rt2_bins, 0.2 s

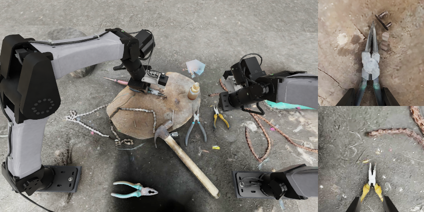R 287 -270 267, 22 7 -97, 14 -99 -3, 31. L 358 52 266, -8 -25 -96, -96 29 0, 39. Camera 37 -12 808, 40 1 -92, 3 -100 0

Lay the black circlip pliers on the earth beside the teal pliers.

0 128 128 128 128 128 128 170 128 129 129 128 128 128 255
